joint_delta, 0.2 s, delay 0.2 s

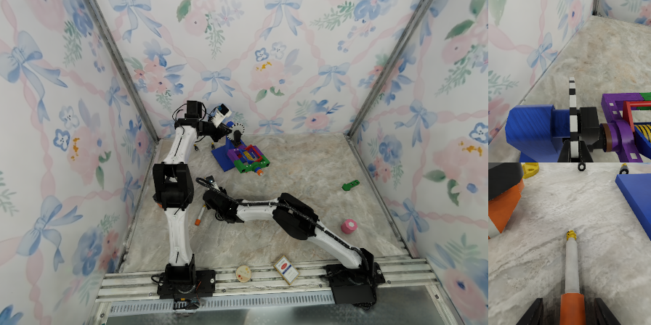R joints 64 152 112 8 34 20, 377 241 18, 81 37 -46, 42 -91 -1, 41. L joints -4 129 124 -41 47 38, 555 146 237, 41 -77 -49, -88 -47 0, 5. Camera -123 113 859, 62 -3 -78, -5 -100 1

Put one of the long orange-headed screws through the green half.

R496500498502492493501 L501504507488498503495
